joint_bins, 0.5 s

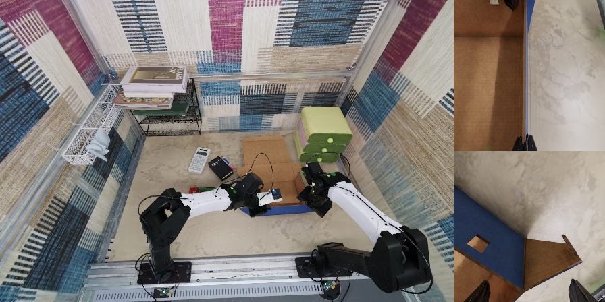R joints 10 71 50 -64 8 58, 207 -296 97, 9 -13 -99, -75 -66 1, 69. L joints -55 106 67 -11 23 25, 212 -116 91, 1 -71 -70, -100 -3 2, 2. Camera -109 46 883, 63 0 -78, -3 -100 -3

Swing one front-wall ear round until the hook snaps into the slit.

128 131 122 135 128 128 188 128 128 128 128 128 128 0
